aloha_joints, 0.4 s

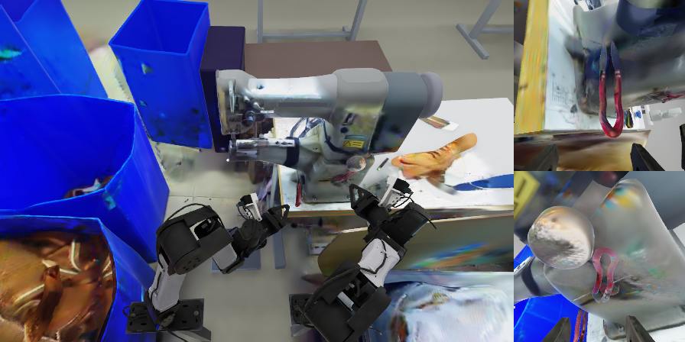R joints -51 62 25 8 -61 18, 285 -340 170, 95 22 -23, 0 -73 -69, 43. L joints -56 116 31 73 -13 -72, 281 -121 62, 71 -68 -20, -12 -40 91, 58. Camera -121 -22 891, 56 -3 -83, -5 -100 0
[-0.985, 2.017, 0.534, 1.278, -0.223, -1.256, 0.63, -0.894, 1.087, 0.441, 0.140, -1.059, 0.315, 0.47]

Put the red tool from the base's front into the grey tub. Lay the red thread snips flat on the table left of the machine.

[-0.988, 2.033, 0.562, 1.318, -0.214, -1.263, 0.61, -0.894, 1.089, 0.441, 0.140, -1.059, 0.316, 0.46]
